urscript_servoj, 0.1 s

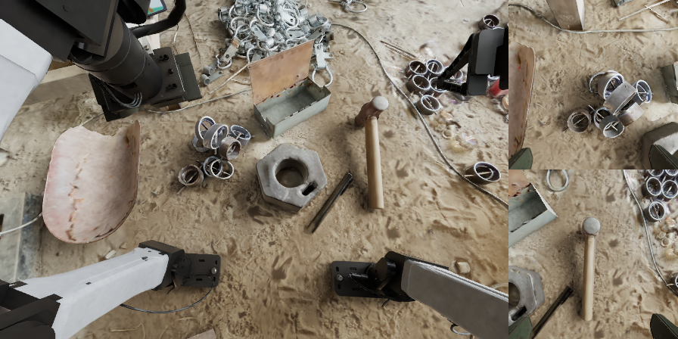R joints -12 77 98 -82 -6 -12, 280 -271 307, 49 1 -87, 2 -100 1, 92. L joints -13 78 90 -80 -16 -30, 281 211 266, 42 18 -89, 34 -94 -3, 92. Camera 38 26 542, 38 6 -92, 5 -100 -4
servoj([-0.2173, 1.3432, 1.7078, -1.4398, -0.1134, -0.2128]) # right
rq_move(0) # right
servoj([-0.2299, 1.3530, 1.5704, -1.4002, -0.2707, -0.5158]) # left
rq_move(0) # left

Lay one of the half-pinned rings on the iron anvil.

servoj([-0.3567, 1.4146, 1.5455, -1.3954, -0.4335, -0.8541]) # left
